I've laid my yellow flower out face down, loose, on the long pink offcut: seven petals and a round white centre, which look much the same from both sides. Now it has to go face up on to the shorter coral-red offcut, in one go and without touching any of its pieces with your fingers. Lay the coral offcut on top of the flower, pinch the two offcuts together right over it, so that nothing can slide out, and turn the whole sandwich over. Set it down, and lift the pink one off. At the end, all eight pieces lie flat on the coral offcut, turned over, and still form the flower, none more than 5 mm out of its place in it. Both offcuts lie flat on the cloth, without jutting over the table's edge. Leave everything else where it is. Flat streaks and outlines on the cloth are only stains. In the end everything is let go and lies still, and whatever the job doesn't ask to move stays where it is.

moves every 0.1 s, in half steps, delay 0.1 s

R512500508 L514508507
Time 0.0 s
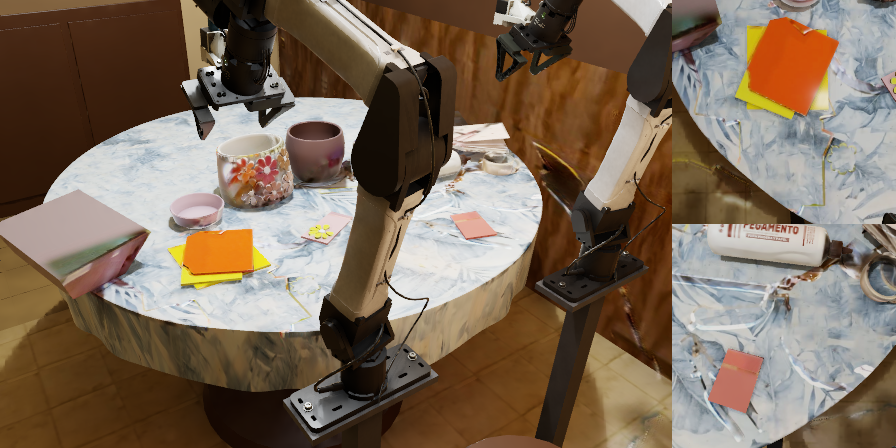C531 R584585528476589539585501552092 L459584451474587543585500552092

R522500515 L528516516498502499500
R533500522 L547528527497504498500
R538498526 L559528530497502501500
R534492525502494504500 L557526527
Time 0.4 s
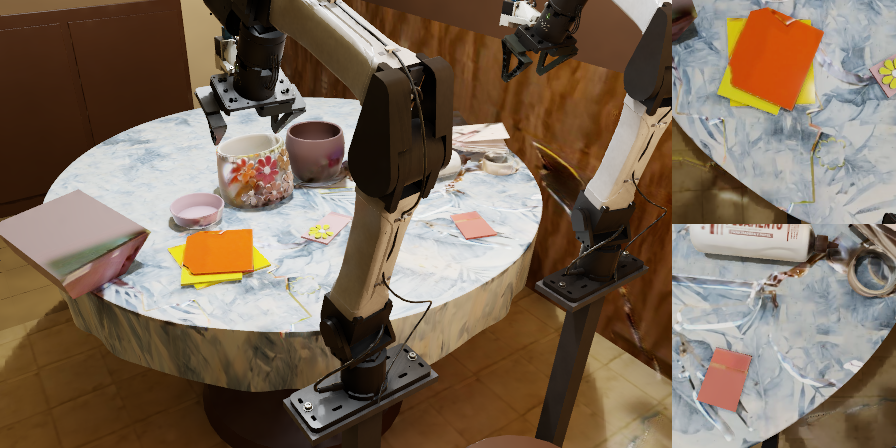C531 R590586531479590538587500549092 L467590456479589541588500547092

R523486520505492503500 L556524524501496503500
R513482516507490504500 L555526525500496500500
R510480514507492504500 L559530528
R503480509507492504500 L559532530500496500500
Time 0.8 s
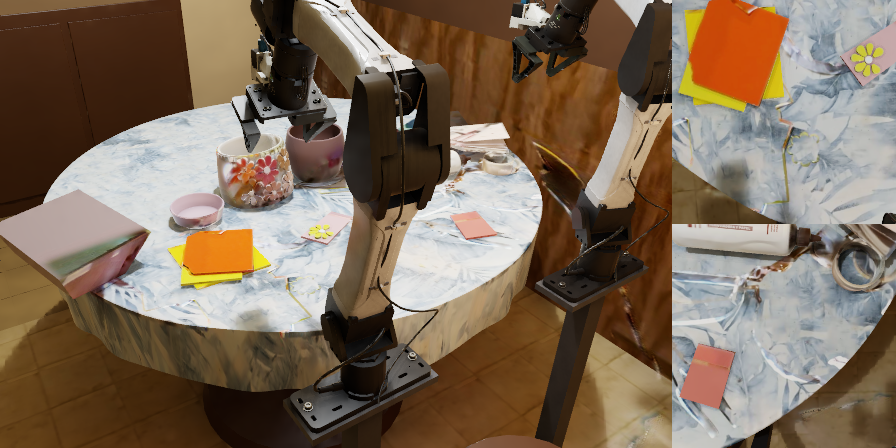C531 R594587533479591537587500550092 L477595462481590540590500543092

R497480508507494504500 L560532529499494502500
R494480505507494504500 L559530530499494502500
R494482505505496506500 L557534534497494501500
R495482504504496505500 L555542537496494499500
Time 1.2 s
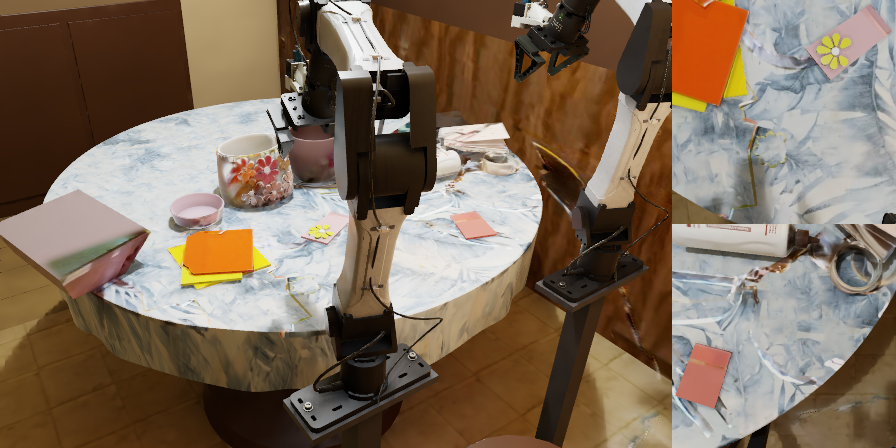C531 R594587534478590537586500551092 L489600468482590539592501540092

R495482504504498505500 L555546537496496499500
R495486504505498503500 L557544537496496499500
R498492503 L559542535496496499500
R499496502 L559542538496496499500
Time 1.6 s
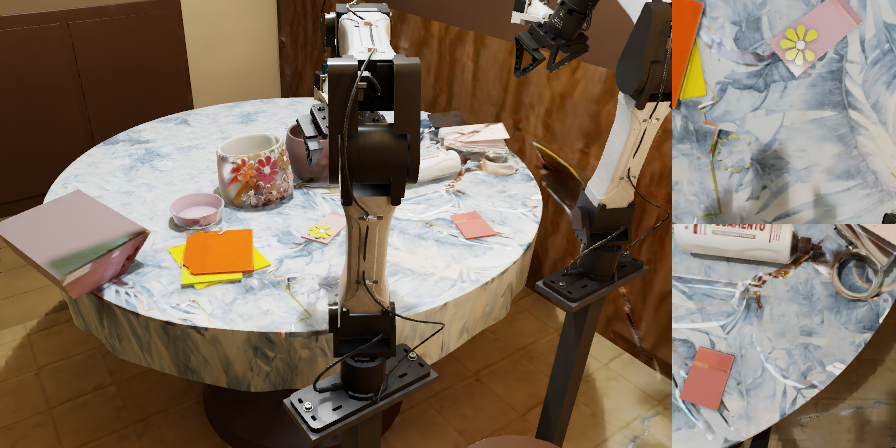C531 R594585534476590538585501552092 L500607474484592537593501537092

R499496502 L559544538496498499500
L559544538
L560542536497498501500
L560542536496498499500
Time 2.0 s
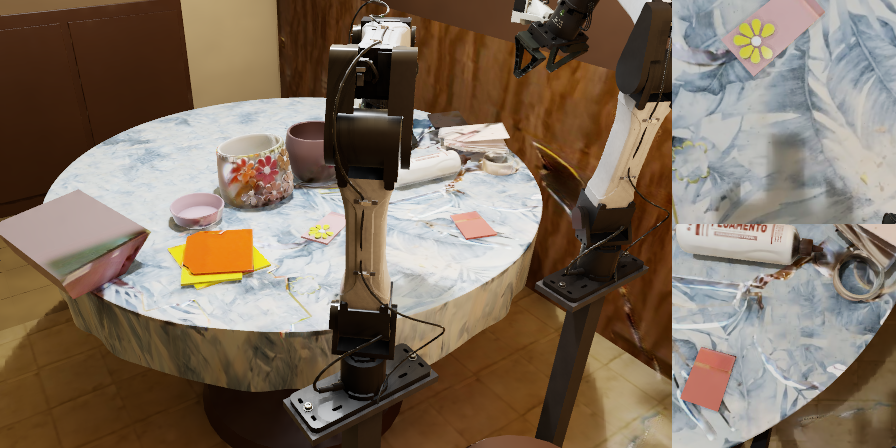C531 R594585534476589538585501552092 L511615481486593535594501535092

L561540539496500499500
L562534544
L564524551504500498500
L568520553504500498500
